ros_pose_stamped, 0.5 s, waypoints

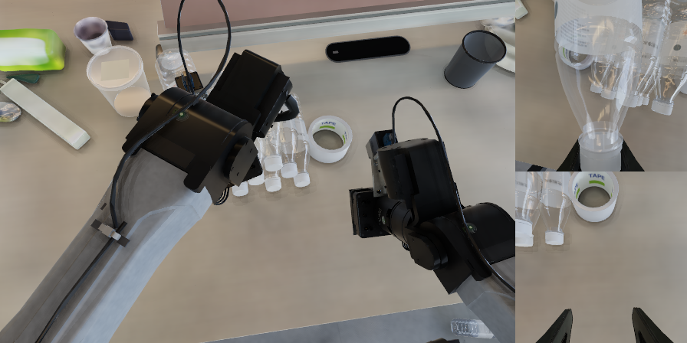R 268 -202 137, 48 -3 -88, -2 -100 2, 56. L 327 43 225, 39 11 -91, 23 -97 -2, 30. Camera 101 10 700, 40 -6 -91, -14 -99 0
right_pose: {position: {x: 0.2681, y: -0.2019, z: 0.1372}, orientation: {x: 0.969, y: -0.007, z: 0.245, w: 0.013}}
right_gripper: {position: 0.0557}
left_pose: {position: {x: 0.3272, y: 0.0431, z: 0.2254}, orientation: {x: -0.971, y: -0.113, z: -0.206, w: 0.032}}
left_gripper: {position: 0.0300}

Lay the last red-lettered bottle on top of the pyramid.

right_pose: {position: {x: 0.2682, y: -0.1997, z: 0.1342}, orientation: {x: 0.972, y: -0.001, z: 0.236, w: 0.003}}
right_gripper: {position: 0.0562}
left_pose: {position: {x: 0.3570, y: -0.0270, z: 0.2249}, orientation: {x: -0.977, y: 0.006, z: -0.215, w: 0.005}}
left_gripper: {position: 0.0153}
